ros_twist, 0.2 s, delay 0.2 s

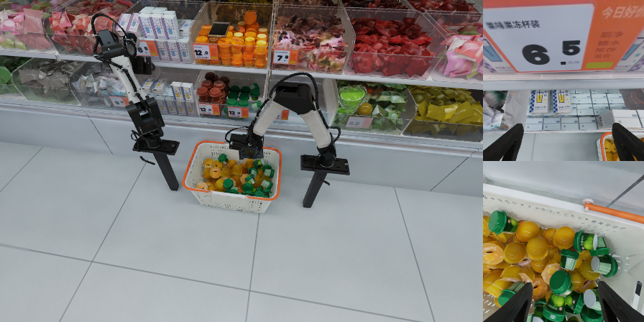R 75 -56 305, 44 7 -89, 21 -98 2, 72. L 192 442 686, 83 -2 -55, -2 -100 1, 94. Camera -677 -130 1198, 62 10 -78, 15 -99 -1

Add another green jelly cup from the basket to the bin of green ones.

right_twist: {linear: {x: -0.023, y: -0.021, z: -0.091}, angular: {x: 0.16, y: 0.14, z: -0.24}}
right_gripper: {position: 0.073}
left_twist: {linear: {x: 0.000, y: 0.000, z: 0.000}, angular: {x: 0.00, y: 0.00, z: 0.00}}
left_gripper: {position: 0.094}
